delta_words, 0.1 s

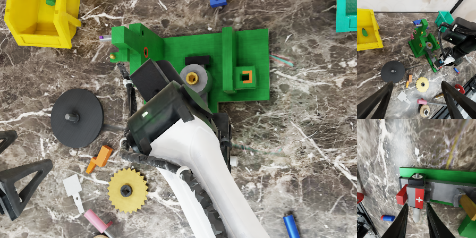R -154 654 -17, -5 97 -24, -2 24 97, 35. L -394 486 -4, 49 71 51, 85 -28 -44, 94. Camera 692, -31 95 8, 95 32 0

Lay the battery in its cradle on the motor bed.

R right 5 down 1 near 1 tipright 1 open 1 L right 0
